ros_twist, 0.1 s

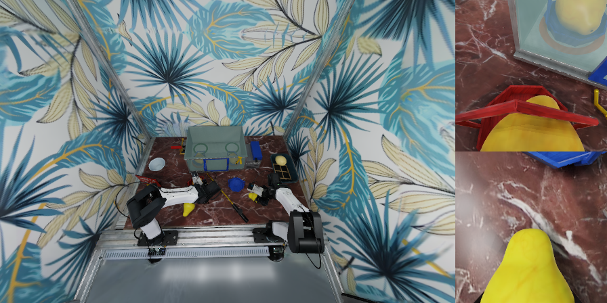R 206 -256 35, 19 35 -92, 89 -46 0, 55. L 287 118 71, 72 32 -61, 41 -91 1, 58. Camera -105 -34 923, 60 -4 -80, -3 -100 3

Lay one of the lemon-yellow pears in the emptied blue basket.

right_twist: {linear: {x: 0.000, y: 0.000, z: 0.000}, angular: {x: 0.00, y: 0.00, z: 0.00}}
right_gripper: {position: 0.015}
left_twist: {linear: {x: -0.130, y: -0.046, z: 0.037}, angular: {x: 0.05, y: 0.06, z: -0.02}}
left_gripper: {position: 0.018}
